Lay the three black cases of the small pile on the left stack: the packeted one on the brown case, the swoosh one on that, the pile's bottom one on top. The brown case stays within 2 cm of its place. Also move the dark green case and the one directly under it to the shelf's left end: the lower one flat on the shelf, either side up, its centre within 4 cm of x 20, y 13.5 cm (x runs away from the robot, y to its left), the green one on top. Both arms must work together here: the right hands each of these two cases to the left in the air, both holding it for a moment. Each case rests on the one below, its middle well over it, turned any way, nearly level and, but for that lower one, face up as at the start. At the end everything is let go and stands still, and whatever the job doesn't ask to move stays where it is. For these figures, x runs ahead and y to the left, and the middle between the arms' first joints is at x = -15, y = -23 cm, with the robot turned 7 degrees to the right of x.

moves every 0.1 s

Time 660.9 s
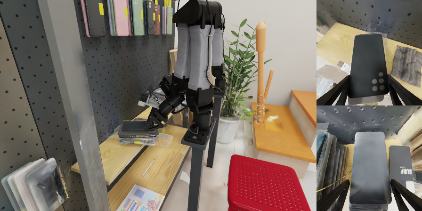C523 R534600533445575537555499583091 L486599417430571502504502600077

L499500495
L498498497501498502490
L498498498
L498498498
L498498498
L498498498
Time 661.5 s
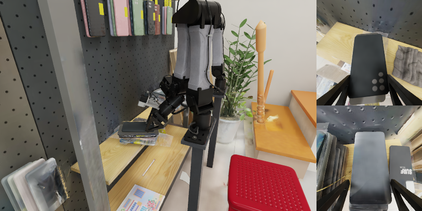C523 R534600533445575537555499583091 L486599417430571501504502600077

L499498498
L499499498
L500500498
hold
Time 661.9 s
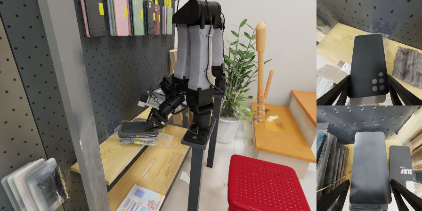C523 R534600533445575537555499583091 L486598417429570501503501600077

hold
hold
hold
R500500500500500500492 L500500499500500500516
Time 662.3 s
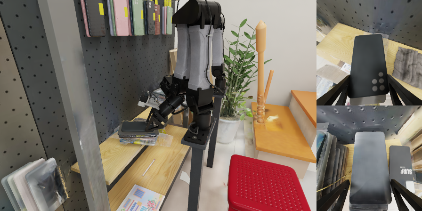C523 R534600533445575537555499583090 L486598417429570501502501600079

R500500500500500500492 L500500499500500500516
R500500500500500500484 L500500500500500500512
R500500500500500500484
R500500500500500500484
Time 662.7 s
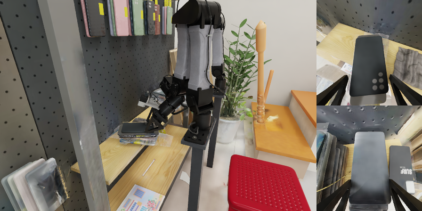C523 R534600533445575537555499583081 L486598416428570501502501600092

R500500500500500500492
R500500500500500500492
R500500500500500500492
hold
R499497501501500501490 L501492501500503500500
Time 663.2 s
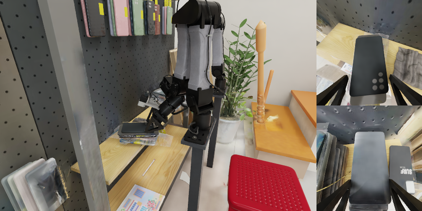C523 R534600533445575537555499583081 L486598416428570501502501600092

R497495502 L501484501500505500500
R502487499 L502476503499511500500
R506478496500500500490 L504476503496517498500
R507466495 L508484502492523495500
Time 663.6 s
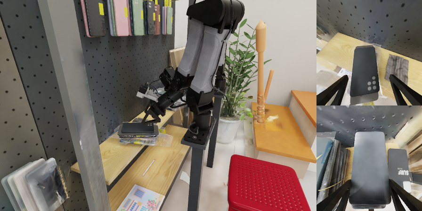C523 R533594533442572538555500583081 L483587419424564510508495600092

R510464494498500497490 L510491504490527494500
R511472489496497493490 L512495507490530493500
R508475486495494491490 L513496510490532494500
R501485478496487491490 L512495514492533495500
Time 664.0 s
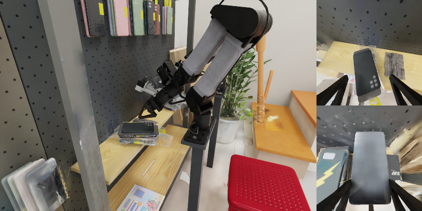C523 R534583532440571538554500584081 L483582419427565521528500596092

R495492471497480492490 L511492518493534496500
R488497465498474493490 L510490522495534496500
R483494465499471496490 L508485526498535498500
R477489466501470499490 L506480530500535499500
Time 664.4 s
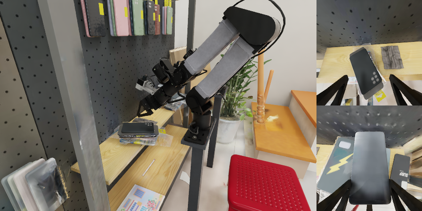C523 R532584523439576522535500594081 L484582420436570532549506587092

R475488466501469500490 L506479531502535501500
R474488465501468501490 L507479533502536501500
R474487466501468502490 L507480532503535501500
R474487465501468502490 L508481532503535501500
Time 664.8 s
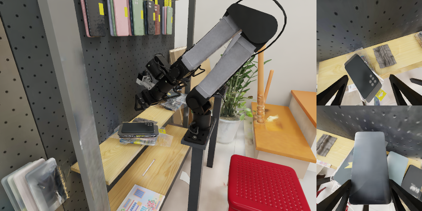C523 R527584513437577504507501600081 L483578425446571546569507572092

R473486465501468503490 L508482532504535501500
R472486464501468504490 L510483531504535501500
R473486464500468504490 L509482531505535502500
R473486464500468504490 L509482531505535503500
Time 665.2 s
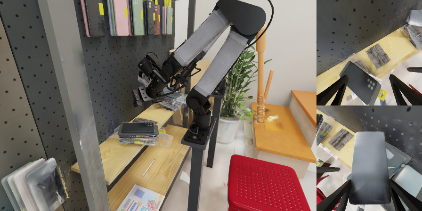C523 R520583504438578486479501598081 L483577430460572557585507552092

R472485464500468504490 L510483531506535502500
R474487464500467504490 L511484530506534502500
R476489463500467503490 L511484529506534502500
R479490462499467502490 L512484528507533501500
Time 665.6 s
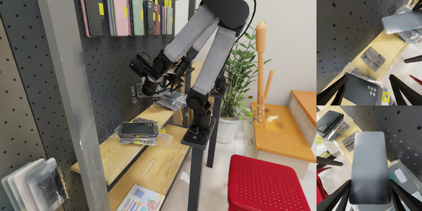C523 R512582495443576469452500588081 L483575436475572565596508527092

R480490461499467501490 L512485527507533501500
R481491461498467501490 L513486526507532500500
R483492461498467500490 L515487526507532499500
R486493463498468500490 L516487525508531499500
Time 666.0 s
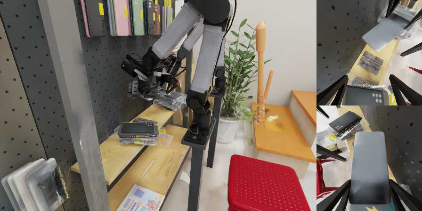C523 R503581486453576455429499571081 L482575442491572569599510503092

R489493465498471499490 L517487523508529498500
R495493470497475499490 L518487519508525497500
R498493474497479498490 L518487517508522496500
R501494477497482497490 L519487516508520496500
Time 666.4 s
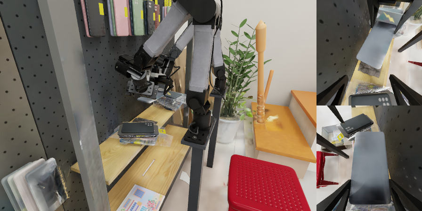C523 R498581479463576447416498555081 L482574445502571570598512485092

R501494479497484497490 L519488515507517495500
R502494481497485497490 L518488514507515495500
R503494483497487497490 L517488513507513495500
R503493484496488497490 L516487512507512494500
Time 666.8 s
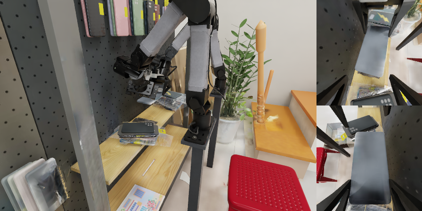C523 R496581476468576444411497546081 L483575447508572569596513476092

R503493483496489497490 L515487513507512494500
R502493483496488497490 L515487513507512494500
R503494485496490497490 L515487512508511494500
R505494487496492497490 L516488510507509493500
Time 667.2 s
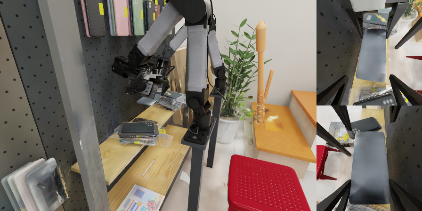C523 R495581474472576442408497540081 L483575448511572569595513471092

R508494490496494497490 L516488509507507493500
R507493490496495497490 L515487509507506493500
R507493490496495497490 L514487510507506493500
R507493490496496497490 L512488509507505494500
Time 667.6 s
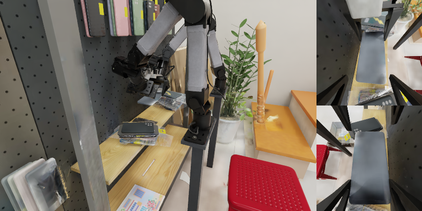C523 R495581473473576441408497538081 L484573449515570569594512468092

R506494492497496497490 L510491507506504495500
R505496495498498497490 L508494504504502496500
R503498497 L505496502503501497500
R502500499 L502498501
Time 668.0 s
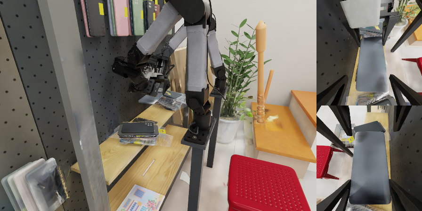C523 R496579472476575438407500536081 L487572450520567572593510466092

hold
hold
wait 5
L497502498
L495503496499498500500
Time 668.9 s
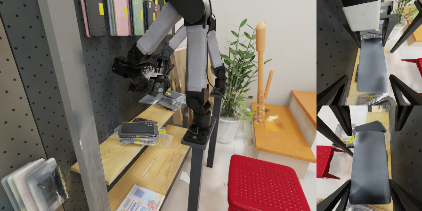C523 R497579472477575438407501536081 L487571450520566572593509465092

L496504497
L496504497499498499500
L498508497498498498500
L499513496497498496500
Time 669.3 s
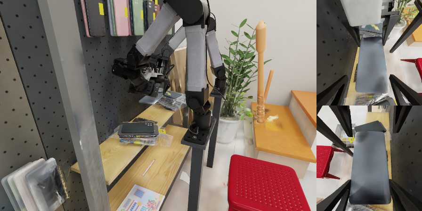C523 R497579472477575438407501536081 L487573450521566572594507466092

L500514496497499496500
L500514496497499496500
L499511497498499497500
L499509497498499497500
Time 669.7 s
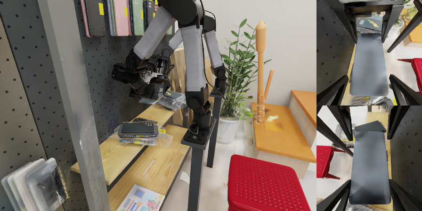C523 R497579472477575438407501536081 L488577450525567570594501466092

L499509497498499498500
L499509497498499498500
L499507497
L498505497
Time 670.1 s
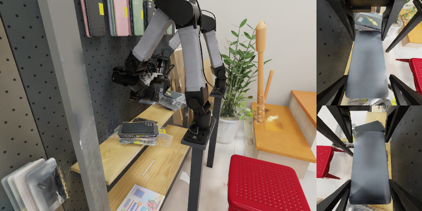C523 R497579472477575438407501536081 L489579449527567569594498466092

L498503498
L497502498
L497502498
L497502498
L497502498
L498502498
L498502498
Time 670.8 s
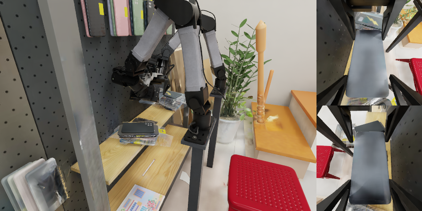C523 R497579472477575438407501536081 L488580449527567569594497466092

L499502499
L499502499
hold
hold
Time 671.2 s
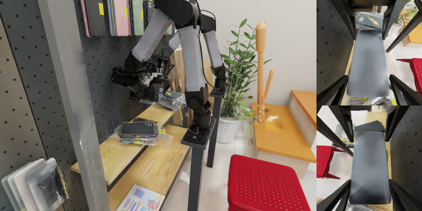C523 R497579472477575438407501536081 L488580449526567569594498466092

L501502499
L501502499
L501502499
L501502498
L502502498499500499492
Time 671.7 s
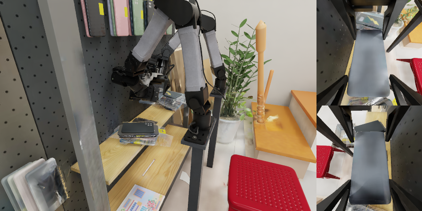C523 R497579472477575438407501536081 L488580449526567569594498466090

L501501499499500499492
L501501499499500499484
L501500499499500499484
L501499500500500499484
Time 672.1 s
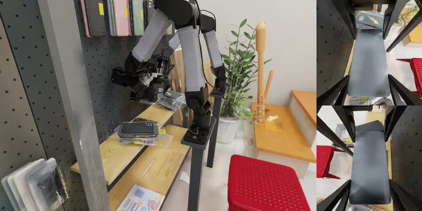C523 R497579472477575438407501536081 L488580449526568569594498466081

L501499500500500499492
L501500500500500499492
L501499500500500499492
hold
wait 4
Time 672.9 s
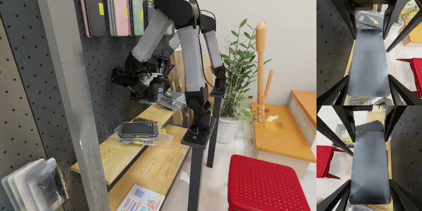C523 R497579472477575438407501536081 L488580449526568569594498466081

R500500500500500500514
R500500500500500500512
R500500500500500500509
hold
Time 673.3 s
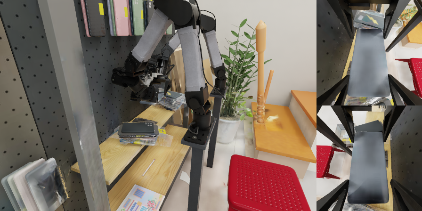C523 R497579472477575438407501536091 L489580448527568568594496467081

L498499501
L498499501
L498499501
L498499501
R503496507499502500500 L495499491500498501490
R506491514499505500500 L492499481500497501490
R509490516499510500500 L489499469500492501490
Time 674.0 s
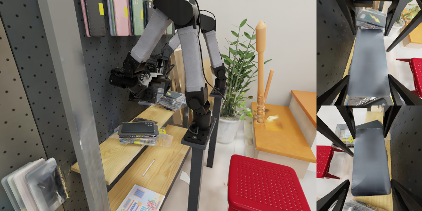C523 R497579473476575439407501537091 L486580445524568569595497470081

R512488518499515500500 L491498461500489500490
R513489516499516500500 L494498464501488500490
R512492515499519500500 L495495463501485501490
R508494514499522502500 L497494464501483502490
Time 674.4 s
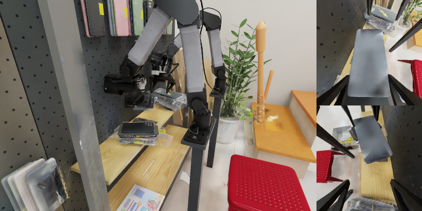C523 R501578476470575441413505550091 L482581432513568572599495486081

R505495513500519502500 L499493473501487502490
R502494513500521503500 L496494472501485503490
R499493514500523504500 L493494469501483503490
R501495512500520504500 L495495474501485502490
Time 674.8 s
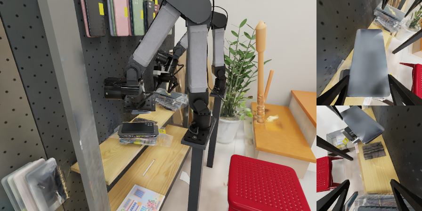C523 R505578478462576447424507565091 L481581421500568573600495504081

R501494512500521504500 L491495471501483503490
R500494512500523505500 L490496469501481503490
R501494511500519505500 L493496476501484503490
R500494511500521505500 L490496474500483504490
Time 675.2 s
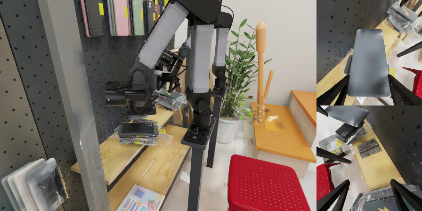C523 R506579481453576455438507578091 L478581411487568572597495522081

R500494511500523506500 L488496472500481504490
R504496512500526505500 L486498464500476504490
R504495514500528506500 L485498461500474504490
R501494517500530507500 L484499464499475504490
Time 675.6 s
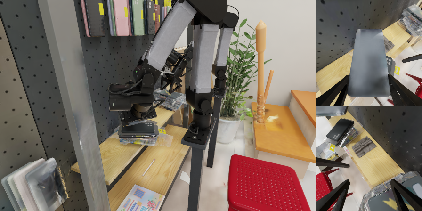C523 R510580483445577467456508590091 L476581400470568567589495545081

R501495518500531507500 L483499465499474505490
R501495520500532507500 L482501466498474505490
R501495521501532508500 L481502466498473505490
R501494522501532508500 L480503466497472504490
